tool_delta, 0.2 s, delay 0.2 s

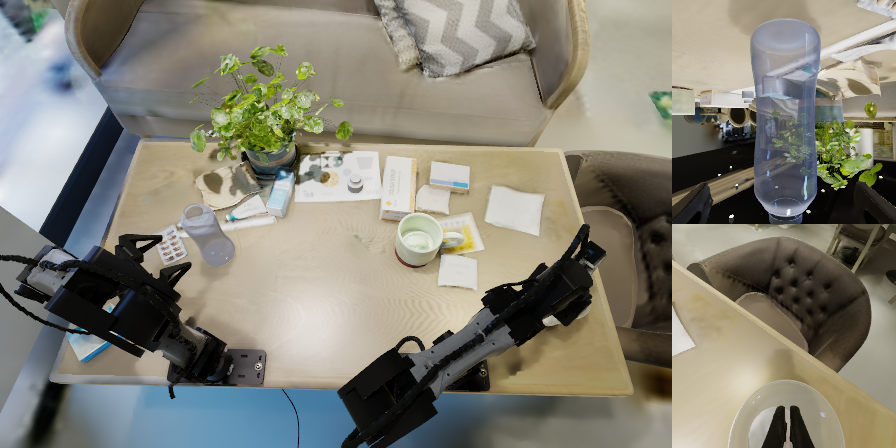R 438 758 278, 77 50 39, 54 -19 -82, 5. L -352 762 353, 58 47 67, -76 1 65, 92. Camera 905, -2 88 48, 100 2 0

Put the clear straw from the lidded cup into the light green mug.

R523502465498490500497 L500500500500500500501
